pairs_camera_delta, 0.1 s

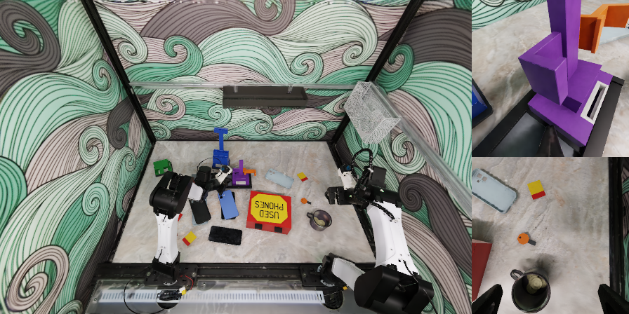R 422 153 791, -3 14 99, 100 -5 3, 93. L -32 123 1022, 73 -12 68, 58 63 -52, 0. Camera 894, 1 -64 -77

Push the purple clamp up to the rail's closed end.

R: position x=+0 y=+0 z=+0 | L: position x=-27 y=-16 z=-6 rotation rx=+1.5 ry=-2.3 rz=-2.3
